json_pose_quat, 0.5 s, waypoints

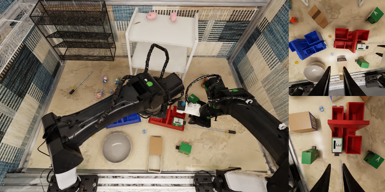R 253 -204 117, 8 35 -93, 97 -23 -1, 29. L 256 -30 196, 25 -6 -97, -20 -98 1, 26. Camera -2 0 744, 52 1 -86, 0 -100 -1
{"right": {"position": [0.253, -0.204, 0.117], "rotation": [0.116, -0.772, -0.609, -0.141], "gripper": 0.029}, "left": {"position": [0.256, -0.030, 0.196], "rotation": [0.020, 0.987, -0.097, 0.129], "gripper": 0.026}}

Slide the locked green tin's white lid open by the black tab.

{"right": {"position": [0.249, -0.209, 0.114], "rotation": [0.103, -0.783, -0.599, -0.133]}, "left": {"rotation": [0.019, 0.987, -0.096, 0.129]}}
